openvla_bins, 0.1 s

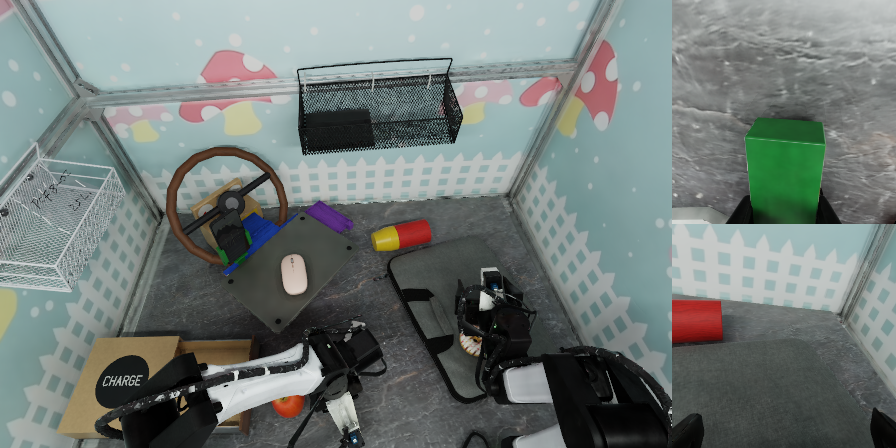R 342 140 837, 10 -64 76, 97 -9 -21, 92. L 2 370 775, 9 60 80, -92 35 -16, 32. Camera 861, -3 -64 -77

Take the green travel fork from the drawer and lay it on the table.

128 128 128 128 128 128 255 128 128 128 128 128 128 0
